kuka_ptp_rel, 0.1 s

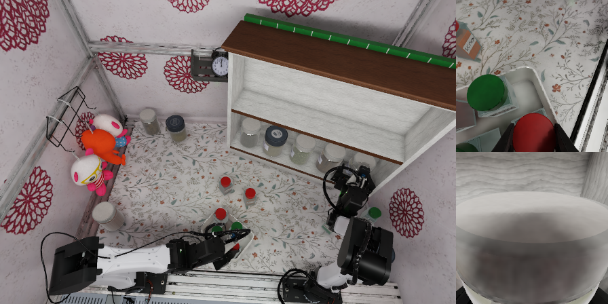R joints -22 93 29 59 5 0, 397 -483 175, 89 -45 -7, -45 -89 1, 93. L joints -74 75 33 -1 -10 -11, 118 -23 93, 37 -65 -67, -87 -49 0, 40. Camera -91 -3 982, 57 2 -82, 5 -100 1

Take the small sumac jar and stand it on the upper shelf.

R: PTP_REL {A1 0.42, A2 -3.63, A3 -2.97, A4 -0.79, A5 0.53, A6 -0.03}
R: GRIP(93.4)
L: PTP_REL {A1 -0.07, A2 -0.93, A3 1.30, A4 -2.06, A5 -0.10, A6 -0.01}
L: GRIP(28.4)
